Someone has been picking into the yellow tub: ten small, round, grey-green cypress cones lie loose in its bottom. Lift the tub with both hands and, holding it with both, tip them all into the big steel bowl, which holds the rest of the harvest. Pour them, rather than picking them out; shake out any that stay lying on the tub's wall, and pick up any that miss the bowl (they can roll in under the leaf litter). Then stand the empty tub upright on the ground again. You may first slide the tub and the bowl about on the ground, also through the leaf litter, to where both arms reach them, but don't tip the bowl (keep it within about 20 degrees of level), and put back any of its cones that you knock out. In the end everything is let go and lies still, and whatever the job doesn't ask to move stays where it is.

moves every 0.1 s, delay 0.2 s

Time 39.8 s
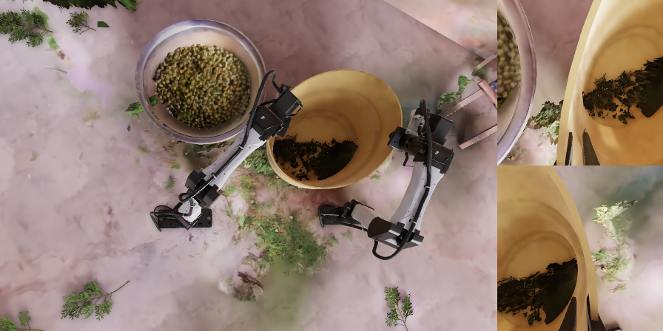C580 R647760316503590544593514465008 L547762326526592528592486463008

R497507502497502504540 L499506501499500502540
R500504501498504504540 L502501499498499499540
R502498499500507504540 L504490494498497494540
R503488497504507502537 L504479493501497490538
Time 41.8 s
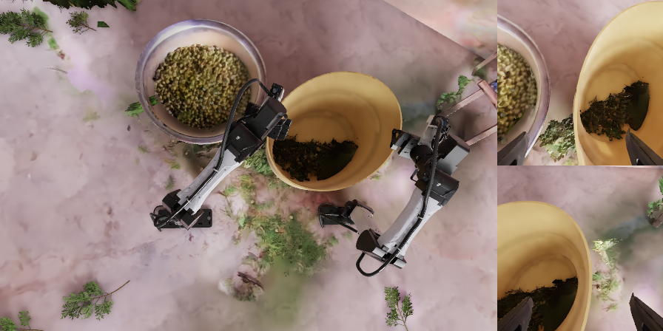C580 R647738311510571569596511474091 L542742326541574552588481457091

R501493498503504502500 L501489493499501493500
R501496498501503502500 L502496497498501496500
L503501499
L502502500
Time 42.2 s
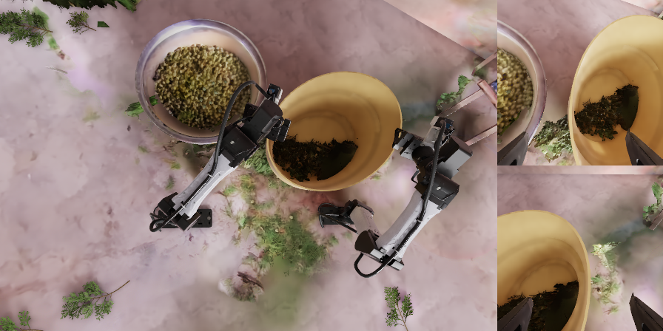C580 R648735311513568572595513471091 L541736324547570553587475457091

R500503500 L501502501
R500503501 L501502501
R500503501 L500502501
L500502501
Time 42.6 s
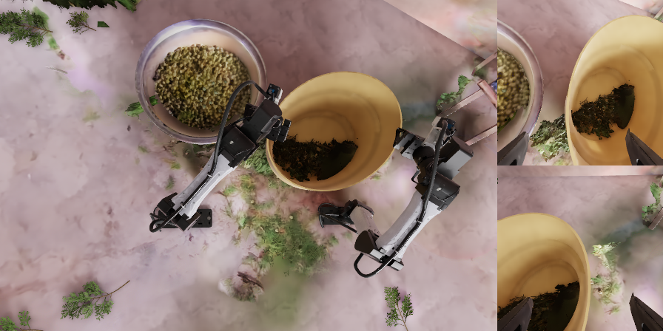C580 R648734310513568573594514470091 L542736323548570552586473457091

L501502502
L501501502
hold
L500498501
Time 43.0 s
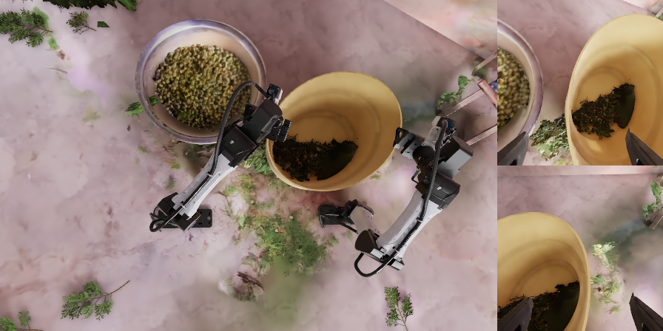C580 R648735311513568572594514470091 L542737323548571552586473457091

L500496500
L500496500
L500497500
L500498500
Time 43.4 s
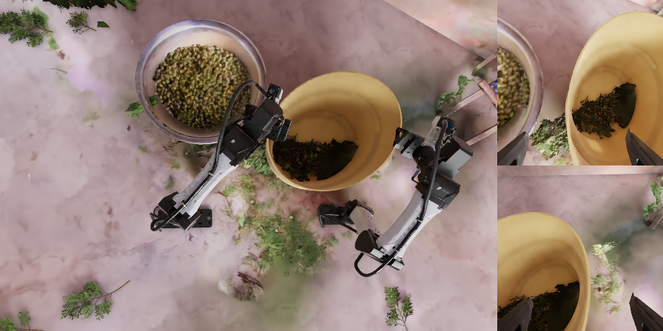C580 R648735311513568572594514470091 L542738323547572551586474457091

hold
hold
hold
hold
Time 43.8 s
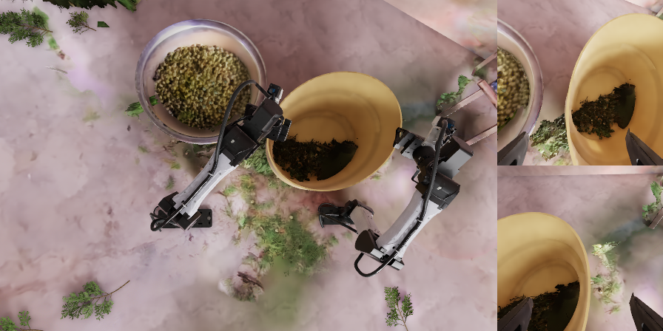C580 R648735311513568572594514470091 L542737323548571552586474457091

hold
hold
hold
hold
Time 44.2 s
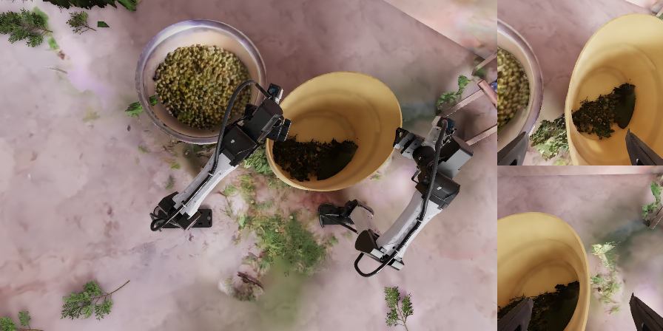C580 R648735311513568572594514470091 L542737323548571552586474457091

hold
hold
hold
hold
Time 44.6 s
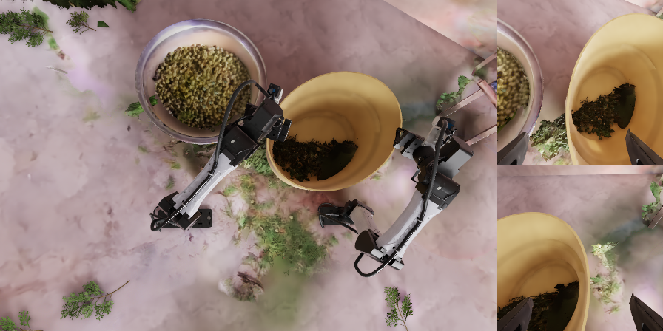C580 R648735311513568572594514469091 L542737323548571552586474457091

done
